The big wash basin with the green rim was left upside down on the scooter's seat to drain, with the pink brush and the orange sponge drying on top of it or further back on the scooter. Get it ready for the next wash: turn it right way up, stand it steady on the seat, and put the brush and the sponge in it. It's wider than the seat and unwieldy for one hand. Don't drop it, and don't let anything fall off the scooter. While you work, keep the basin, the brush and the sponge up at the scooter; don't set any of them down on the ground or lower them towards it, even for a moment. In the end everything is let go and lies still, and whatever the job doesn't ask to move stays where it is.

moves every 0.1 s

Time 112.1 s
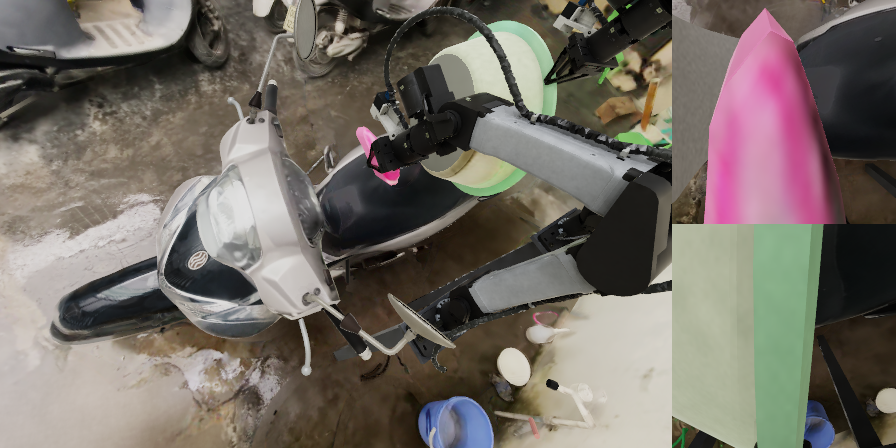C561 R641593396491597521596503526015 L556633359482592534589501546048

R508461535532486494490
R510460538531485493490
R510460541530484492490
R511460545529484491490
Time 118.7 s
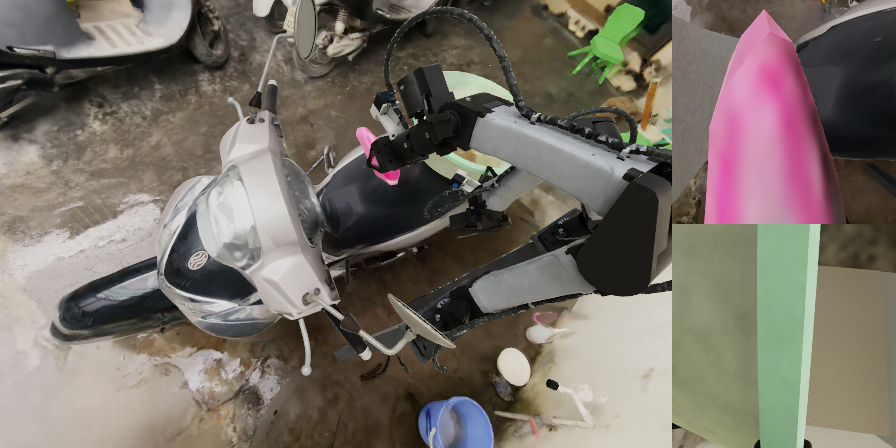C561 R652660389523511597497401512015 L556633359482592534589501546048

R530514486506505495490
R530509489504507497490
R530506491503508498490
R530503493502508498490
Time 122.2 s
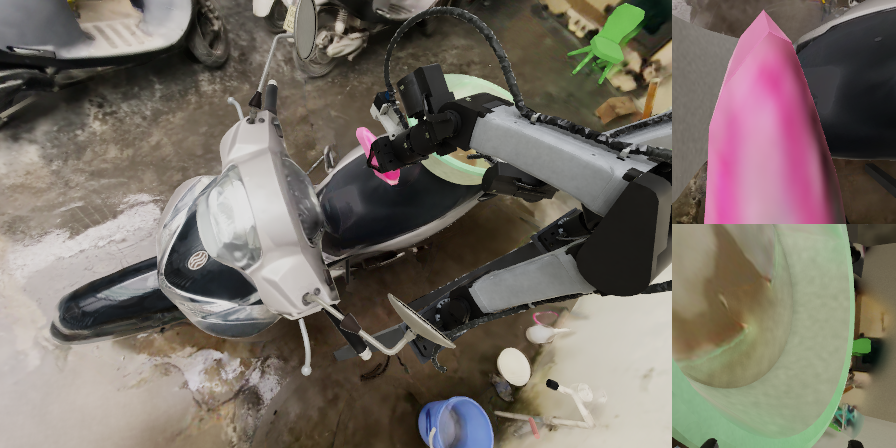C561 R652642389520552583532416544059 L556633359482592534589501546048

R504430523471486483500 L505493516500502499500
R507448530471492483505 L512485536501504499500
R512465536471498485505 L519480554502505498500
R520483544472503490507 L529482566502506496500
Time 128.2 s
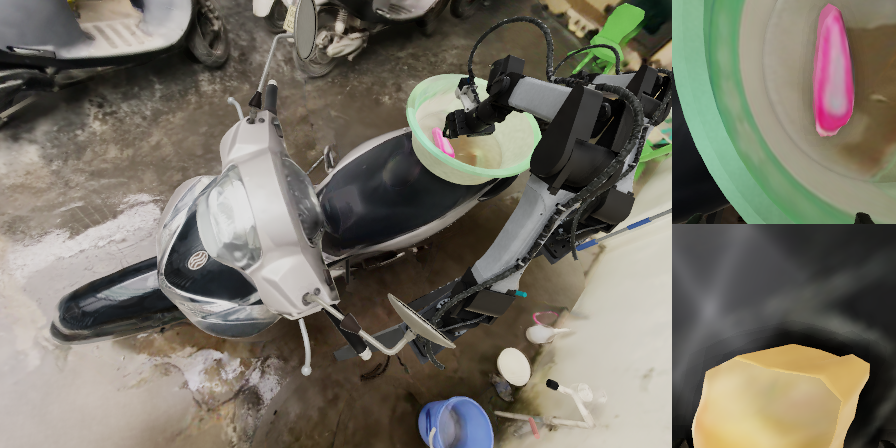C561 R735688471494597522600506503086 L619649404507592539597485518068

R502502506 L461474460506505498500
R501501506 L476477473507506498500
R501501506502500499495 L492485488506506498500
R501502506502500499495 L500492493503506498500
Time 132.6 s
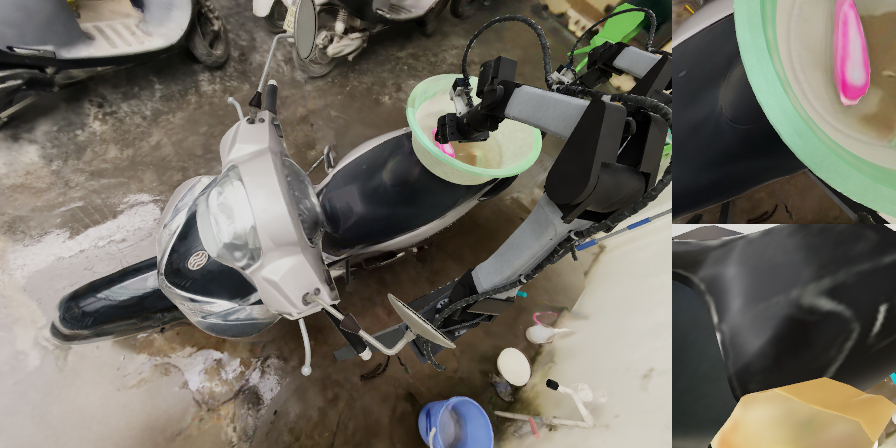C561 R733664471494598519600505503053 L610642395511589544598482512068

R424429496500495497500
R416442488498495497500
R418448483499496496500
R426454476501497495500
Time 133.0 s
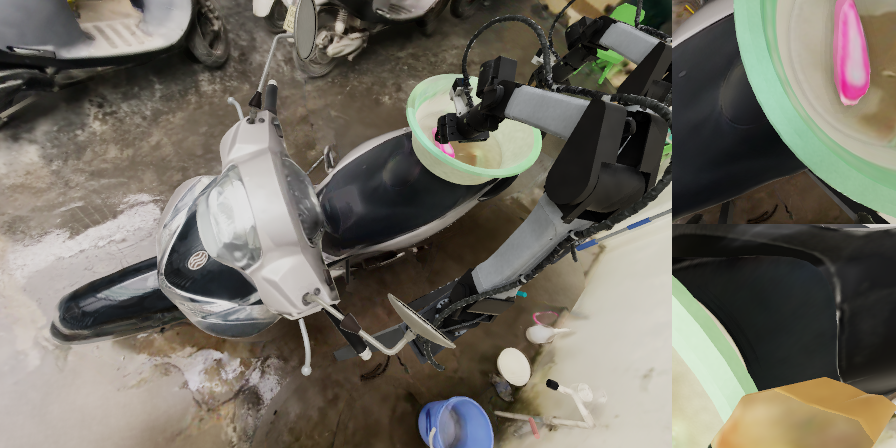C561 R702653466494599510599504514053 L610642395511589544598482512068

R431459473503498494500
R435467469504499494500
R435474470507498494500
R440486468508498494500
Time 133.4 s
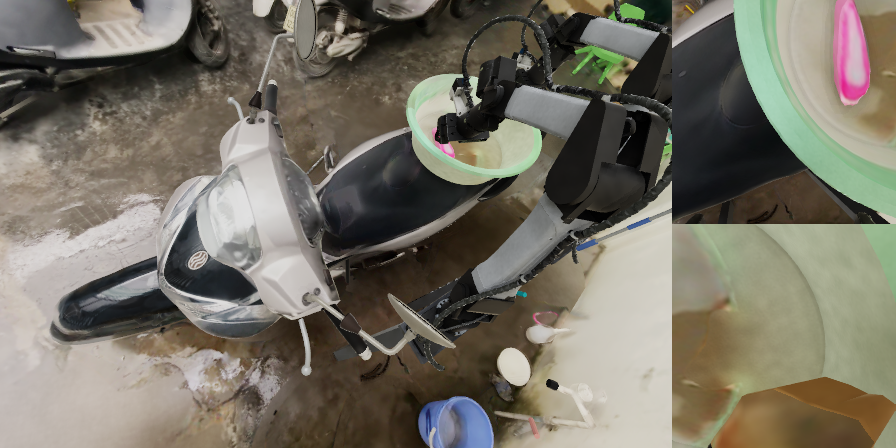C561 R682651453500600503598500520053 L610642395511589544598482512068

R444494469510498495500
R461509482511500496500
R475522495513501498500
R490534512514503500500
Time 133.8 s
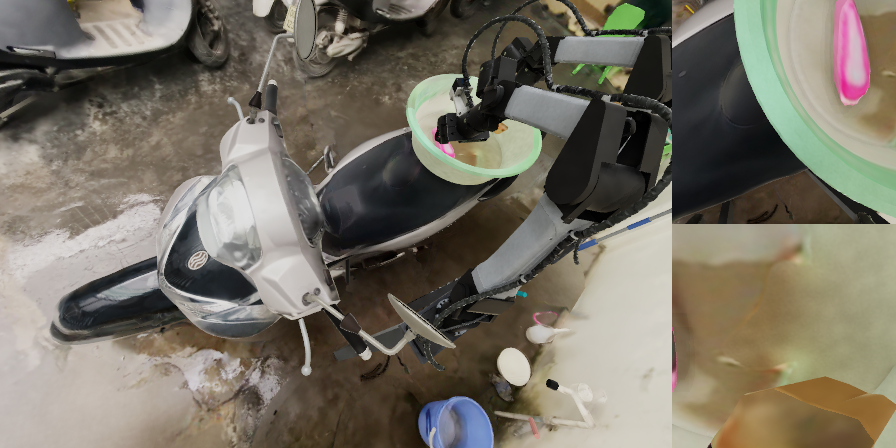C561 R666663436507600500596493527053 L610642395511589544598482512068

R499542522514504501500
R501547527513503502500
R502551525512502502500
R502539523511502502500
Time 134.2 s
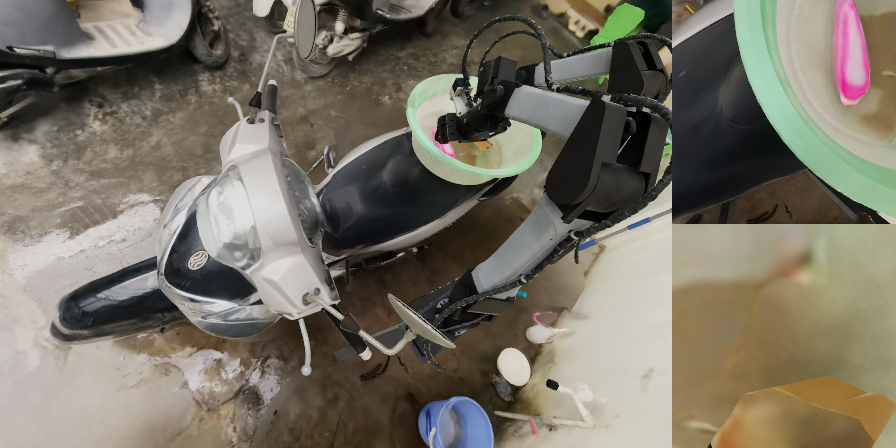C561 R668683436508600501597492524053 L610642395511589544598482512068

R500525524511501502500
R497508526512500503500
R497499524511500502500
R498494520509500502500
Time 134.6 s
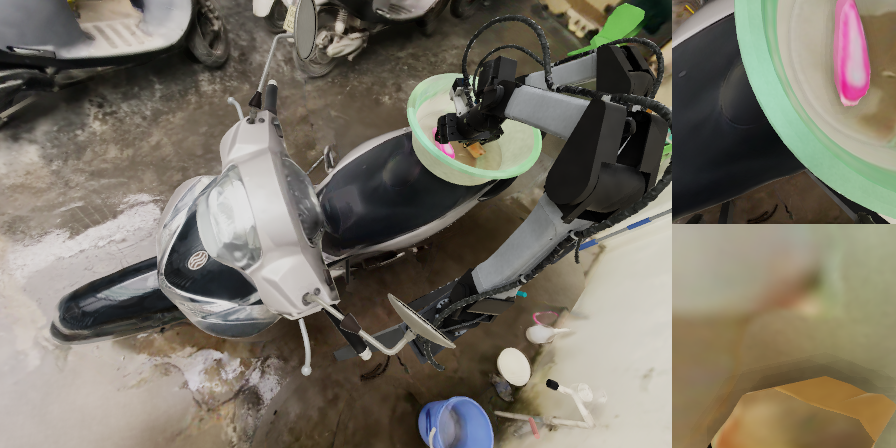C561 R668690437507600503597492524053 L610642395511589544598482512068

R498494520509500502500
R498493520509500502526
R498493521509500502525
R500493521509500501514
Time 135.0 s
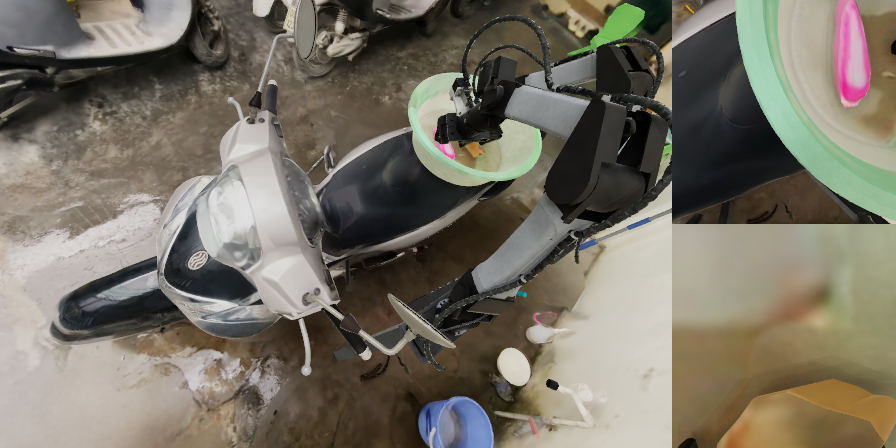C561 R667690438506600504597493524078 L610642395511589544598482512068

R501493518508500500500
R502493518508500500500
R501493517508500500500
R501493517508500500500
R501493518508500500500
R501493518508500500500
R501493518508500500500
R501493518508500500500
R501493518508500500500
R501493518508500500500
R501493518508500500500
R501485517508500500500
R500477517508500500500
R499457515508500500500
R497436513508500500500
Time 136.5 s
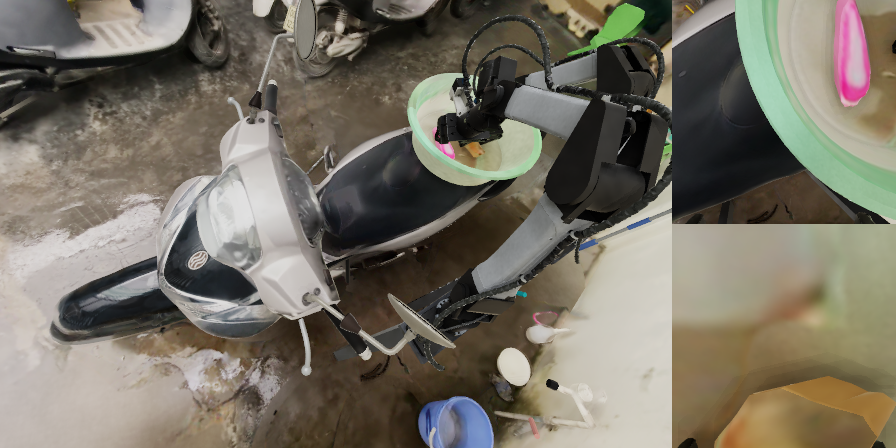C561 R668688438506600506597493523078 L610642395511589544598482512068

R495416511507500501500
R492405508506500501500
R493405505505500501500
R496408498503501500500
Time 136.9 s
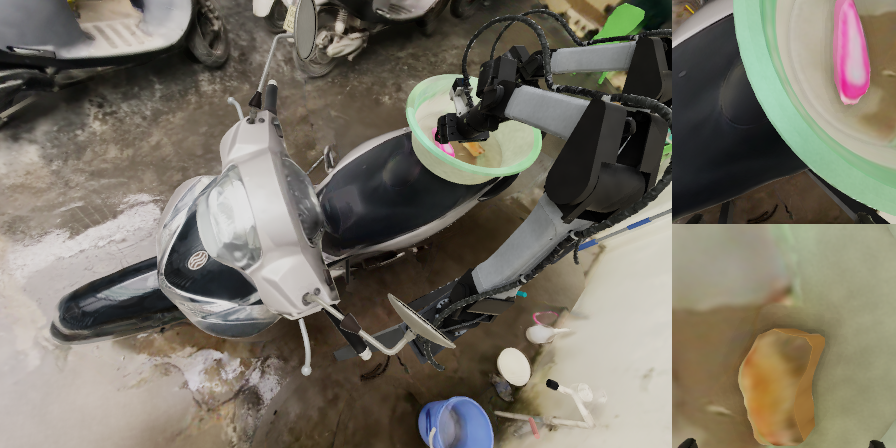C561 R667668442505599510597492523078 L610642395511589544598482512068

R505421491
R513431486
R517448486
R516459489
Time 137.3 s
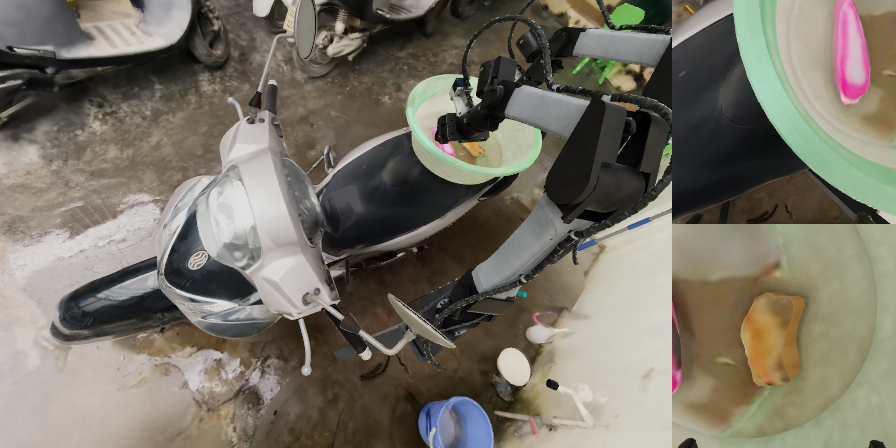C561 R669651438506599509597492522078 L610642395511589544598482512068

R511468495
R505474499503499501500
R500476500504498501500
R499476502505498501500
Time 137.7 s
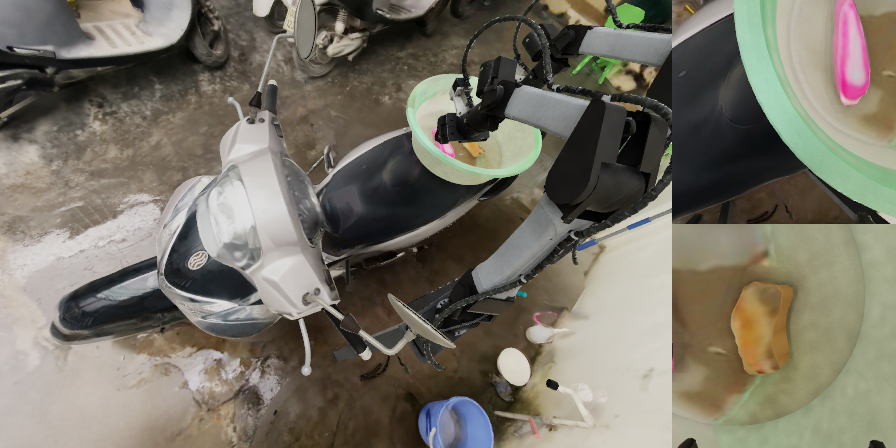C561 R671650438507599507597492522078 L610642395511589544598482512068

R499476502505498502500
R499476503505499502500
R499478503505499501500
R499484503504500501500
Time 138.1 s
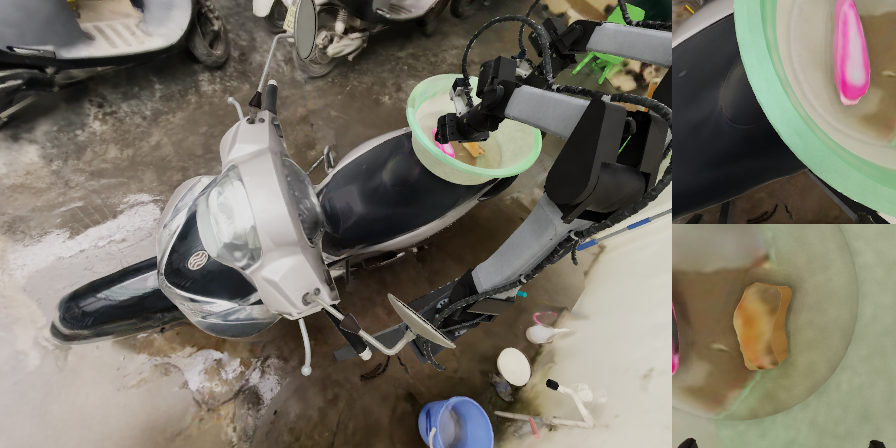C561 R671645437506599510597492523078 L610642395511589544598482512068

R499493503
hold
hold
hold
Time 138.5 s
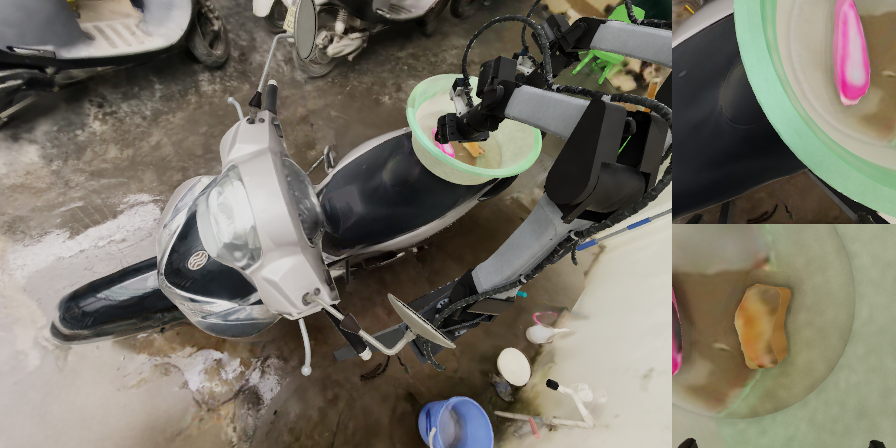C561 R671643438506599511597492523078 L610642395511589544598482512068

hold
hold
hold
hold
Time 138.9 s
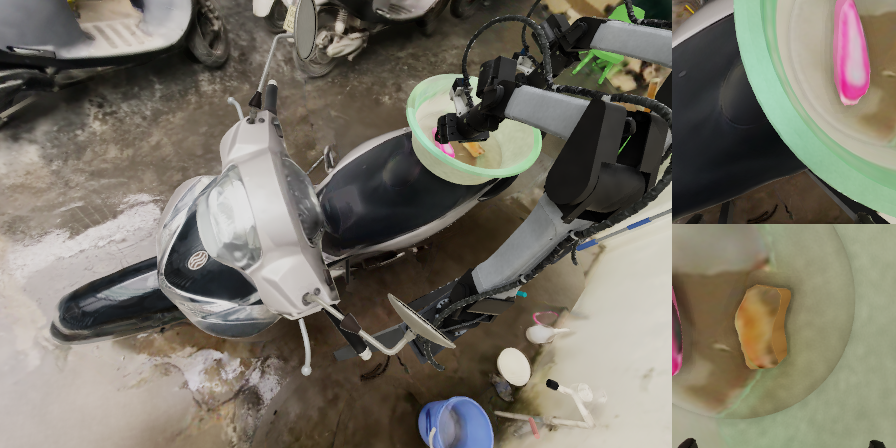C561 R671643438506599511597492523078 L610642395511589544598482512068

hold
hold
hold
hold
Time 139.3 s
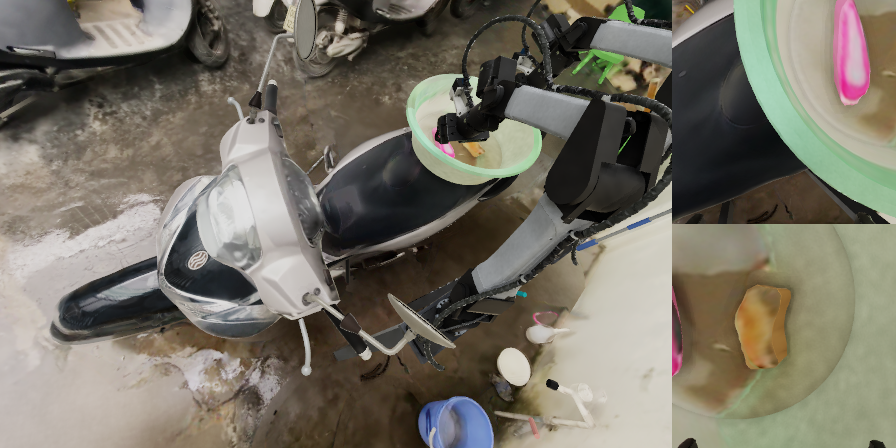C561 R671643438506599511597492523078 L610642395511589544598482512068

hold
hold
hold
hold
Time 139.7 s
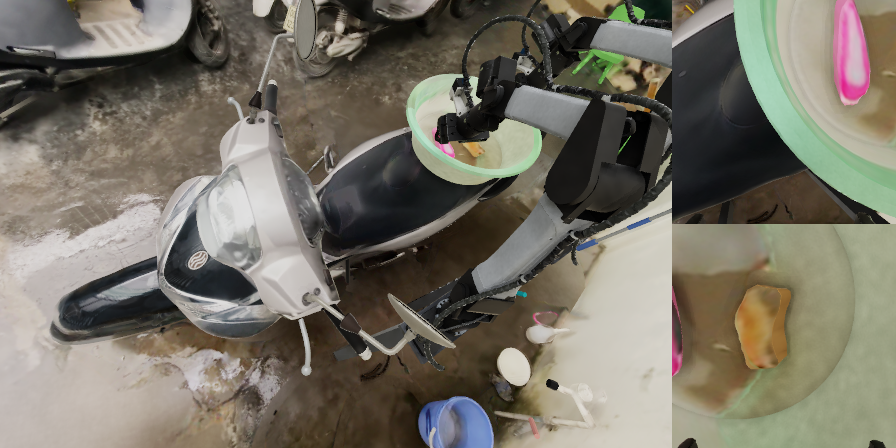C561 R671643438506599511597492523078 L610642395511589544598482512068

done
